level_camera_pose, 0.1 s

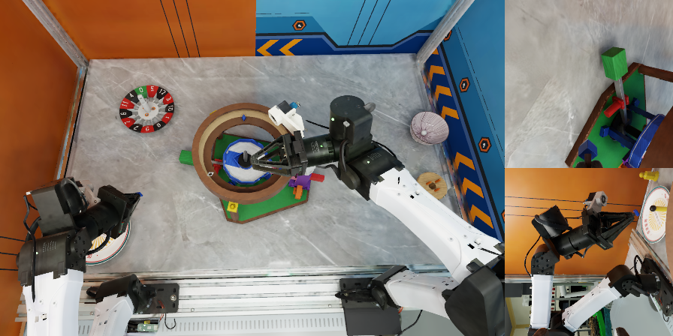R 13 544 220, -98 12 -17, 11 99 11, 38. L -270 669 181, 28 76 59, 37 -65 66, 3. Camera 837, 0 93 36, 100 0 0
R503636305402512483511599511038 L432667295528576559537435566003

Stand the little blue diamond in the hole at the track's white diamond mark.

R496631304403507479506599508037 L444654306544553573545417533000
